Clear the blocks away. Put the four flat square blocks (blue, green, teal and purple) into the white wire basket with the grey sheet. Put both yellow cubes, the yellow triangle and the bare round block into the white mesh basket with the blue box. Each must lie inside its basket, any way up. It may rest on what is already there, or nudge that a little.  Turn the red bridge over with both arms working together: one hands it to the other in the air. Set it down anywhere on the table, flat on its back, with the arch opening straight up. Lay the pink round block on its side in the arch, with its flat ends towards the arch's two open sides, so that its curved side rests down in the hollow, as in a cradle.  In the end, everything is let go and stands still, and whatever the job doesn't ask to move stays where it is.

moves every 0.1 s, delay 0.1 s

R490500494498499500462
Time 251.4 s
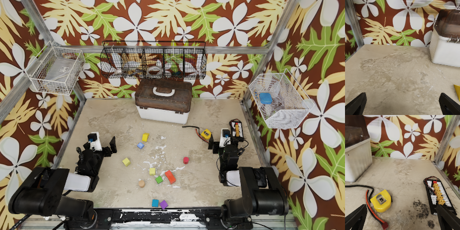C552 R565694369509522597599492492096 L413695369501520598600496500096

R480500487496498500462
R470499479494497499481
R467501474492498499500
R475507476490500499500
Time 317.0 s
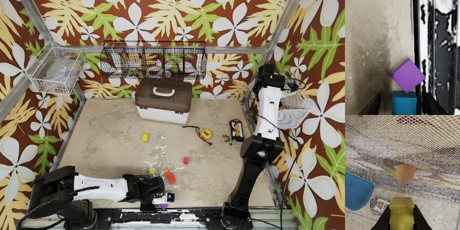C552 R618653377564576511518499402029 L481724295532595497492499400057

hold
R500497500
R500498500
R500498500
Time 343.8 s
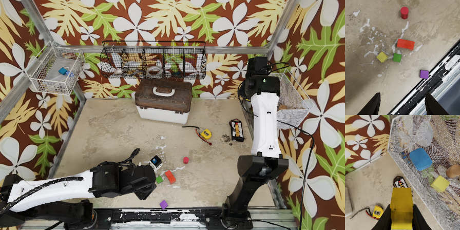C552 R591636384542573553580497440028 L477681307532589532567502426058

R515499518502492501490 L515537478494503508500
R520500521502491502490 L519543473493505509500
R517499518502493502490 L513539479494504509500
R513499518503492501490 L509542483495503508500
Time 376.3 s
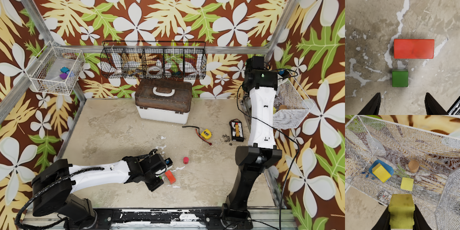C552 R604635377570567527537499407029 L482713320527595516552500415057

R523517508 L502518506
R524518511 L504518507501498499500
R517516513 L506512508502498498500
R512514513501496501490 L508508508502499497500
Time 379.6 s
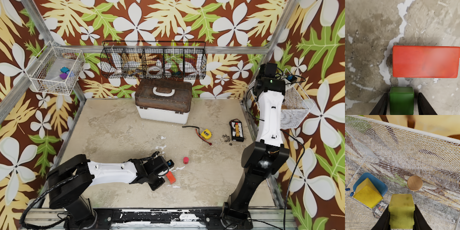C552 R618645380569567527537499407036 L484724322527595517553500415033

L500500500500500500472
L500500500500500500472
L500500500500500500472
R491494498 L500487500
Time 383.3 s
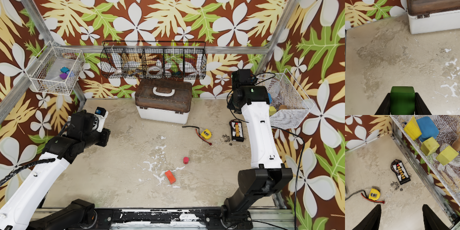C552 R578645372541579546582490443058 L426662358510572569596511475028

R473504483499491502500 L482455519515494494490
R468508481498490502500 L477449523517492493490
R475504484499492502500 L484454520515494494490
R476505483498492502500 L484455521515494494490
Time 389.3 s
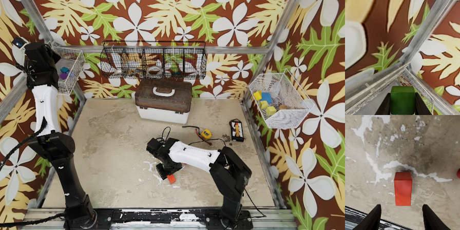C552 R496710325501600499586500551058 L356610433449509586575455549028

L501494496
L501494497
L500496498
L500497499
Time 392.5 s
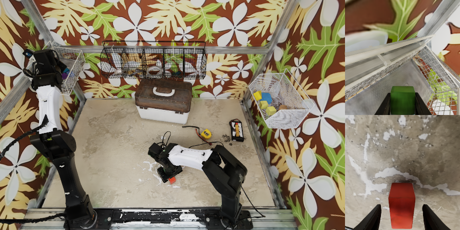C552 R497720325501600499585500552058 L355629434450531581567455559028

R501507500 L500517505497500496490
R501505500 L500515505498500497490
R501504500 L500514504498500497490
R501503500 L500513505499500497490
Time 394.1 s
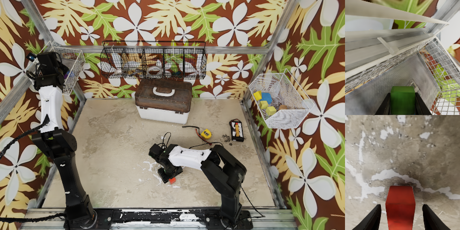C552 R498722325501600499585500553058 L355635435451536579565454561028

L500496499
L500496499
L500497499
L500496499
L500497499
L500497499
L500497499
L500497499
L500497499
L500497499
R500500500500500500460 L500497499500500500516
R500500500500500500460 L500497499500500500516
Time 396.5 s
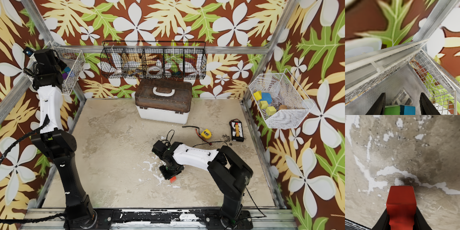C552 R498718325492600497586508550029 L355626436450525583570456556043

R497478498497502510490 L509428476514501511500
R496477498497502511490 L513431471511502512500
R497479497497502510490 L514438472509502511500
R496478498497501512490 L527448473505506510500
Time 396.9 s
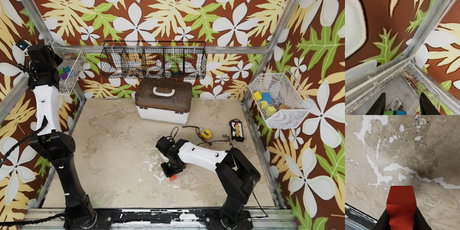C552 R498713326483598495587517546029 L356614433450514585575458551043

R496478498496501513490 L539462478500510509500
R496480498497501511490 L540477484497511507500
R495480498497501512490 L543486487495512506500
R494481498497501512490 L543494485493513506500
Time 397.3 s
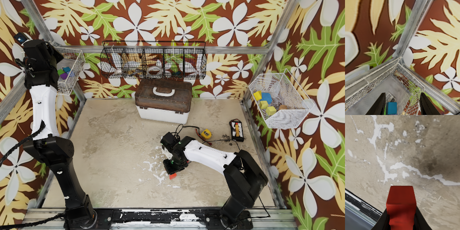C552 R498708326474596493586527543029 L366605428456511589582464545043

R494482499497501512490 L540497484492513505500
R493481501497502514490 L541495480494514505500
R492481502497502516490 L540492476496515505500
R490481505497502518490 L539494470498517505500
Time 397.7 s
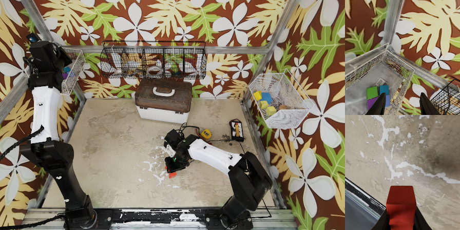C552 R498705326465593490585536538029 L378608425467519593588471537043

R488480507498502519490 L539491467501518505500
R486480507498502519490 L537489463505520504500
R486481507499501519490 L536485462509521504500
R487482505500501517490 L529482470511518503500
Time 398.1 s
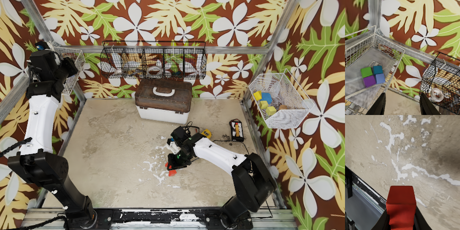C552 R497702328453587488582548531029 L388614415483526595594475524043

R487483505500501516490 L529482471512519503500
R487482506500501516490 L530485471512520503500
R487481507500501516490 L528492470510519502500
R488481507500502516490 L530492468511519502540
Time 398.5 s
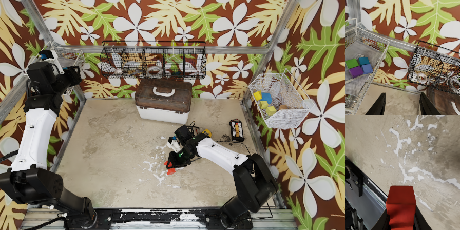C552 R496701329443581488577558528029 L397616405501522598596474505043

R488481506499502516490 L532493468512520503540
R489481506500502516490 L532495469512520503532
R489480507500502516490 L532498471511520503513
R489480507500502516490 L533501473511520503507
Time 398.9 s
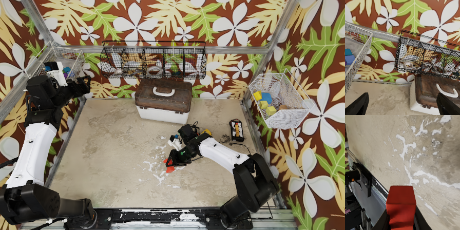C552 R495699331435575488572566523029 L406621396518518597595473487092

R488479507500502517490 L534505473511520503500
R488479507500502517490 L534508474511520503500
R488479507500501516490 L536508474511520502500
R489478508501501516490 L536509475511520502500
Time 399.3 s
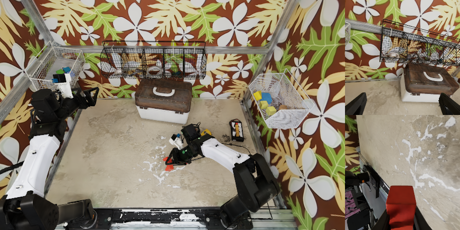C552 R494698333427568488566573518029 L414628388535515593592474470095

R490480506502500514490 L528501481510515502500
R491482505501501514490 L529502481510515503500
R490481505501501514490 L530505480511516503500
R490479507501501515490 L534513476510518502500
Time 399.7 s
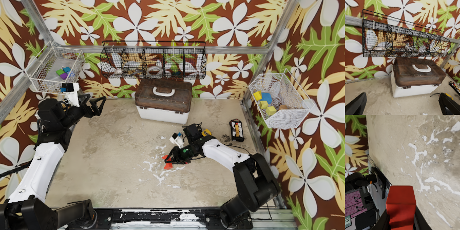C552 R493697334422561489560579515029 L422635383548511587586475456095

R491479507502501514490 L527507481509515502500
R491478507502501514490 L527506481509515502500
R491479506501501514490 L529507479511516502500
R491478507501501515490 L533515476510518502500
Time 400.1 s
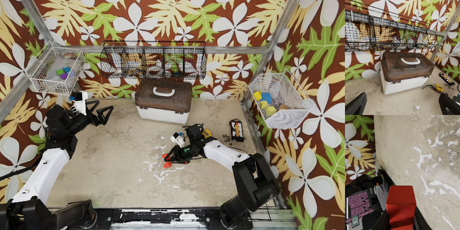C552 R493696335417555491554584511029 L430642378560509580579477443095

R492479506502500514490 L526510480508514502500
R492478506502500514490 L525507481509514502500
R492478506502500514490 L527509480510515502500
R492478507502501515490 L532518477509518502500
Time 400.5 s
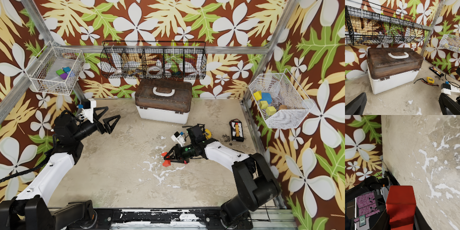C552 R492694337412548492547588508029 L438648373571506571570479432095

R493479506503500513490 L525514482507514501500
R492479507503500513490 L524515483507514501500
R492477507503500514490 L525518482507515501500
R492478507502500515490 L530525479507517501500
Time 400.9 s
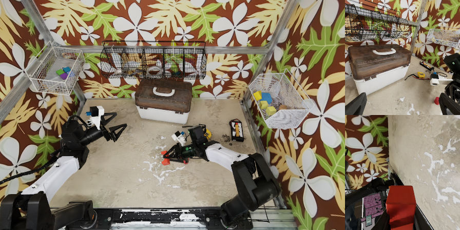C552 R491692338409541494540591505029 L445654367580504560560483422095

R494480506502500513490 L524520483506514501500
R493479507503500513490 L524518482507514501500
R493480508503500513490 L525516481508515501500
R493481508502500514490 L529523478507517501500
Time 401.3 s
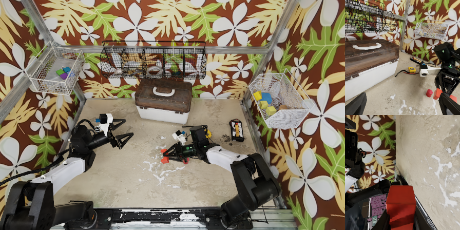C552 R490690339405532496532595502029 L453663362588503548548485413095

R494483507502500512490 L522519482506513501500
R494482507502500513490 L522518481507514501500
R494480508503500514490 L524518480508516500500
R494480508503500514490 L525521479507517500500
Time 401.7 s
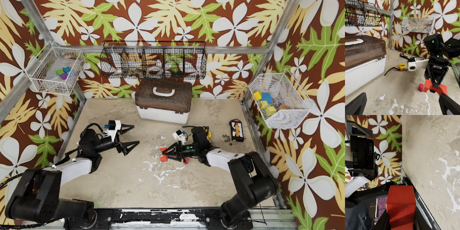C552 R489689341403524498524597498029 L461670357594502535535488407095

R495480508503501514490 L524522479506518501500
R495478507504501513490 L520515480507517500500
R496478507505501512490 L518511482507516500500
R496478507506500511490 L515508485506514500500
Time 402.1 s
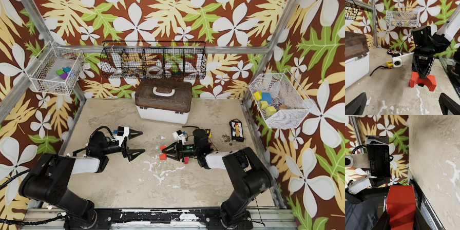C552 R488688342401515501515599494029 L468678351598502518519490402095

R497480505506500510490 L513505488506512499500
R497483504505500509490 L511502491506510499500
R498484503505500508490 L509502493505509499500
R498485503506500507490 L508502494505508500500
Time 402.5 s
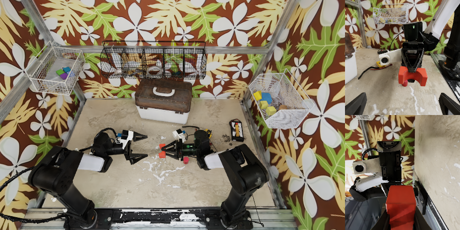C552 R488686344400509502509599493029 L472681348600502508508493401095

R498485503506500507490 L508502495504508500500
R498487502506500507490 L508504494503508500500
R498488502505500506490 L507505494502507500500
R499489501505500505490 L504504496502505500500
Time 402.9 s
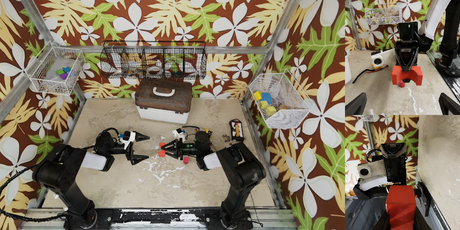C552 R487684345400505503505600493029 L474681346600501501501496400095

R499488501506500504490 L503501498502503500500
R499490501506500503490 L502500499
R499491501506500503490
R499493501505500502490
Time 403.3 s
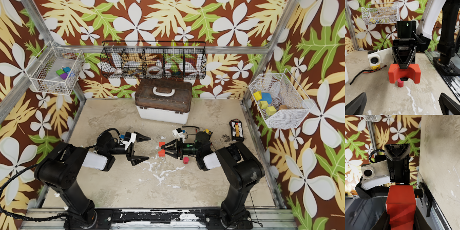C552 R487683345400503503503600494029 L474682346600501499499497400095

R499494501504500502490
R499497501
hold
hold
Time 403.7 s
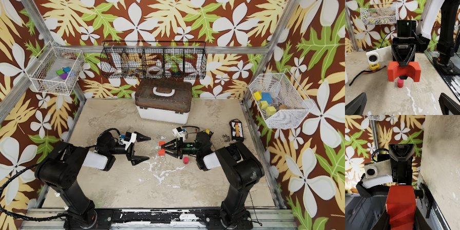C552 R487682345400501503501600497029 L475682346600501498498498400095

hold
hold
L509499500
L518499500
L524499500
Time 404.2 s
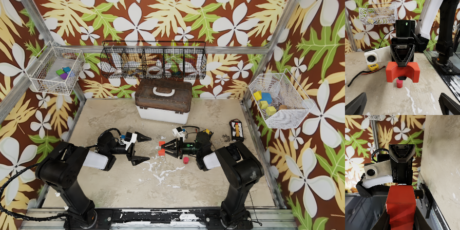C552 R487682345400501503501600498029 L476682345600501496496498400095

L522501504498497500500
L515502507497495501500
L512503509497495501500
L511502508497495501500
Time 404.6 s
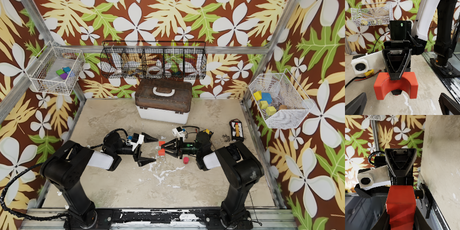C552 R487681345400501503501600498029 L483681343600501494494499400095

L510502507498496501500
L509503506497496501500
L506503507498496501500
L506503507498496501500
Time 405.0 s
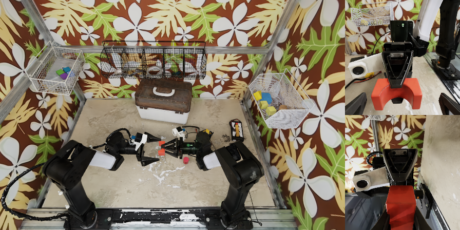C552 R487681345400501503501600498029 L487681343600501494494499400095

L507503506498496501500
L507503506498496501500
L505503506498496501500
L502503506498496501500
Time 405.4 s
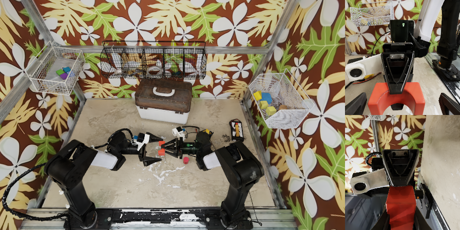C552 R487681345400501503501600498029 L489681343600501495495499400095

L500502506498496501500
L500502506498497501500
L500502505498497501500
L500502505498497501500
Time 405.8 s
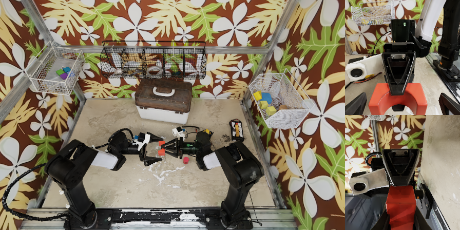C552 R487682345400501503501600498029 L489682344600501496496499400095

L500502504498498500460
L500501503499498500460
L500500501499499500460
L499500500500500500460
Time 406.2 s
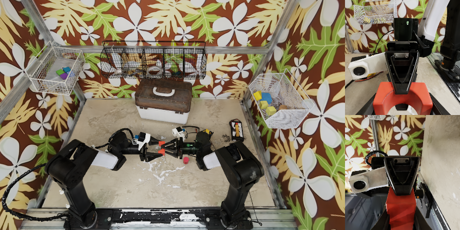C552 R487682345400501502501600498029 L489682345600502497498498400060

L500500500500500500460
L500500500500500500460
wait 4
R500500500500500500530
R500500500500500500530
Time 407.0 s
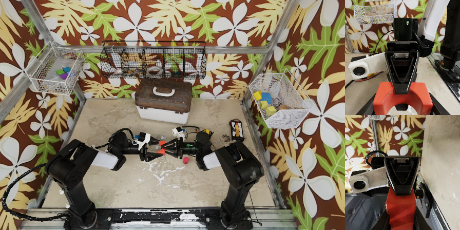C552 R487682345400501502501600498031 L489682345600502498498498400060

R500500500500500500525
hold
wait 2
R513500500502502497500 L492500499499499503490
R526500500503504493500 L485500500497498507490
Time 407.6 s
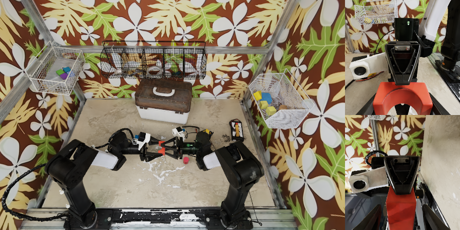C552 R487682345400501503501600497058 L489683345600502498498497400060

R536501498506507488500 L481501500496496511490
R539502493509508485500 L478501499496495514490
R529512487508508481500 L484511499494495518490
R521524485505510478500 L490520502491494522490
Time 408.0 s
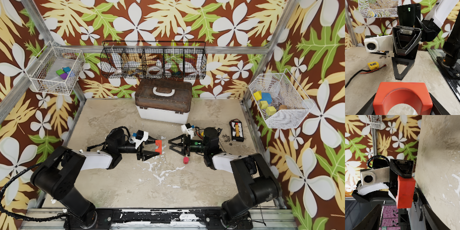C552 R497678347401509513510599507058 L485681346599511502503494400060

R516531486504511475500 L494524505490493524490
R516531488505513474500 L494524504490492524490
R515529488506513474500 L493523502491492524490
R516526488507513474500 L493521501491493524490
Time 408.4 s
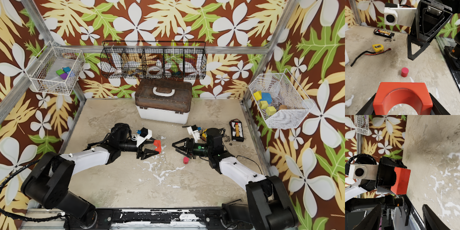C552 R502681345408528527532594511058 L484687349594533507512487402060

R517525489507514474500 L493518502492493524490
R518524490508514474500 L492516503493493524490
R519524491508515475500 L492518502492493524490
R521523493508515475500 L491520502491492524490
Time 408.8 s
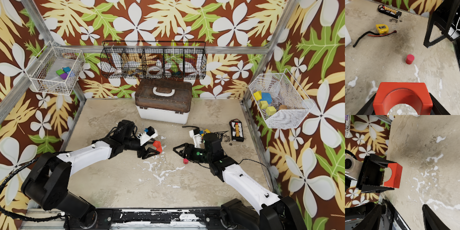C552 R505684342421545541554583514058 L483691351583554511523485404060

R522522495509516475500 L491524502490492525490
R522519496510516475500 L490525502490492525490
R523518496510516475500 L490524502490491525490
R525517497511517475500 L489522502490491525490
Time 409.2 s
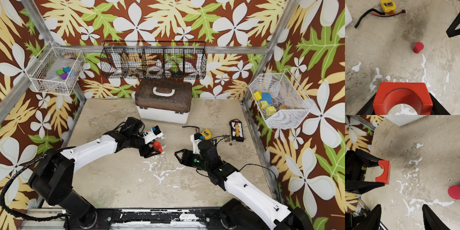C552 R508689339438557554573567513058 L483697353567573512532485407060

R525518499511518475500 L489521501490490524490
R525520500511518475500 L488521500490490524490
R523521502512519475500 L488522498489490525490
R522524504512520475500 L488522496489490525490
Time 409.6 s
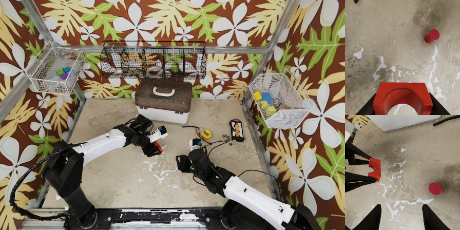C552 R511693337459563566588547510058 L482702355548587510543487410060

R520526505513520476500 L488522495489490525490
R518522507514520478500 L486522493489490524490
R516511508513516486500 L487516492492492519490
R514506508513515490500 L486514492492492517490
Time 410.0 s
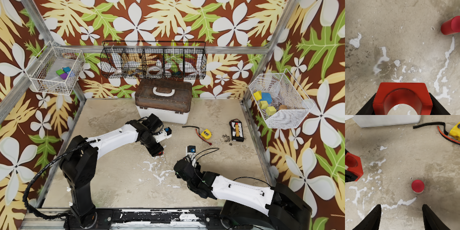C552 R514703336485566574598520501058 L482708355527596507551491415060

R512503507513514492500 L487511492493493516490
R509507504511512490500 L490511494493493515490
R509505503509511492500 L490510493494494513490
R508500504510510494500 L489510491494495512490
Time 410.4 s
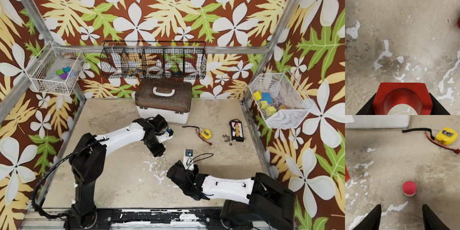C552 R516708337500561579599508493058 L481711356514599504557495418060

R505497505510509495500 L490508492494495511490
R504499504509508494500 L491507493494496511490
R505500503509508494500 L492508493494496511490
R505498503508507495500 L491507491494496510490
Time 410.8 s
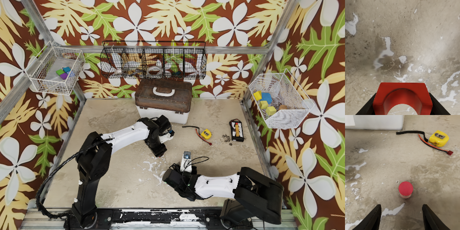C552 R516710338509557582599502488058 L481713356507600502560498420060

R506496502507506497500 L490505491495497508490
R506493502506505498500 L490503491496498506490
R506493501505503498500 L491502492497498505490
R505495500504503498500 L493501492497498504490
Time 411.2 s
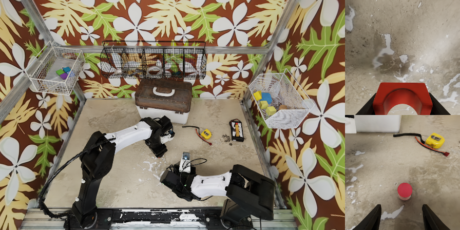C552 R516710338513554583599500484058 L480714356502600501561499421060

R505496500504502498500 L493501492497499504490
R505497499503502498500 L494501493497499503490
R505499500 L496501496498500503490
R504500499 L498501498
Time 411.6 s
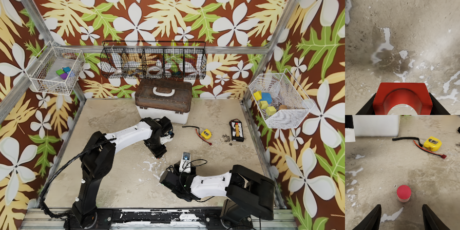C552 R517709338515551585598500483058 L479714354500600499562499421060

R503501499
R502502499
R501502499
hold
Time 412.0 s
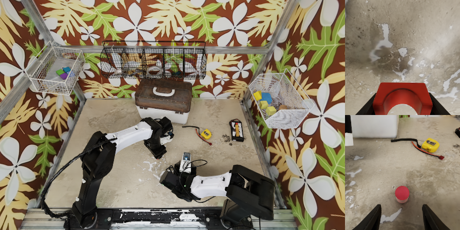C552 R517709338516550585598499482058 L479714353499600498562499421060

R501502499
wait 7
R500507504 L500505500
R501515508 L500510500
R501520512 L500515500
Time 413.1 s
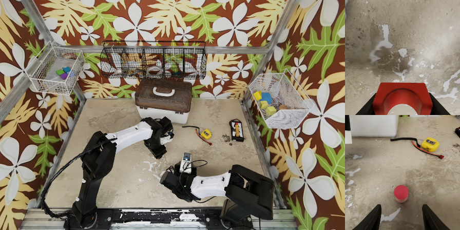C552 R518710338516550585598498482058 L479715354499600498562499421060

R499518515 L499518499
R495513516500499504500 L498518498
R493509515500498505500 L498516497
R493507514500497505500 L498513498
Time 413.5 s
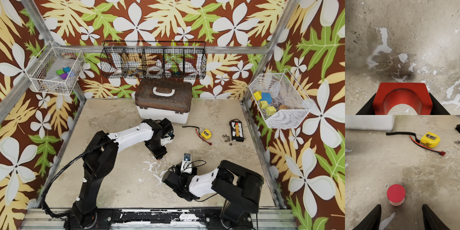C552 R520717341519550584598495481058 L479718354499600498562499421060

R493505513500497504500 L497512497
R493505512500498504500 L497511497
R493503509500498503500 L497510497
R494503509499498503500 L497510497
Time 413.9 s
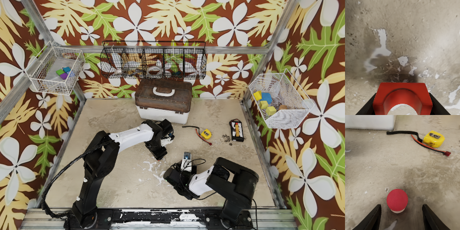C552 R520719344518550585598496482058 L479720354499600499562499421060

R495503510499498503500 L497511497
R496504511499499503500 L496511496
R495503508499499503500 L496510496
R494501506500498503500 L496509496
